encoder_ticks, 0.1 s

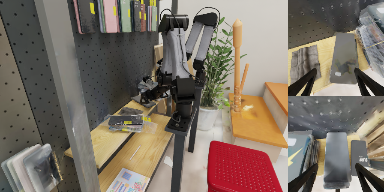R joints -1 80 8 28 6 4, 274 -268 109, 70 -11 -71, -15 -99 1, 91. L joints -54 117 25 46 -25 -25, 265 16 59, 71 -25 -66, -34 -94 -1, 92. Camera -101 809 448, 40 -83 -39, -90 -43 -1
2032,2958,2137,2361,2114,2092,91,1436,3384,2335,2569,1760,1766,92

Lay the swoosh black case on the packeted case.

2019,3014,2115,2480,2089,2079,92,1434,3404,2359,2597,1818,1797,92
